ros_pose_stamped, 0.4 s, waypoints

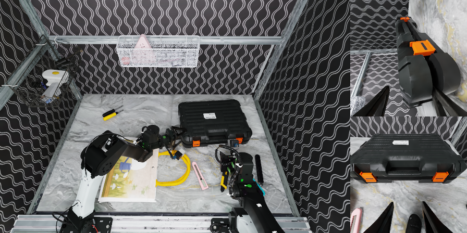R 287 -291 97, 87 8 -48, 9 -100 -1, 45. L 396 -93 79, 41 -89 -20, -10 18 -98, 67. Camera -129 -58 891, 62 1 -78, 1 -100 0
right_pose: {position: {x: 0.2867, y: -0.2910, z: 0.0975}, orientation: {x: -0.860, y: -0.035, z: -0.508, w: 0.028}}
right_gripper: {position: 0.0453}
left_pose: {position: {x: 0.3956, y: -0.0934, z: 0.0787}, orientation: {x: -0.172, y: 0.757, z: -0.618, w: 0.128}}
left_gripper: {position: 0.0674}

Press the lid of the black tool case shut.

right_pose: {position: {x: 0.2867, y: -0.2910, z: 0.0973}, orientation: {x: -0.860, y: -0.035, z: -0.508, w: 0.028}}
right_gripper: {position: 0.0457}
left_pose: {position: {x: 0.3921, y: -0.0762, z: 0.0832}, orientation: {x: -0.170, y: 0.756, z: -0.618, w: 0.132}}
left_gripper: {position: 0.0678}
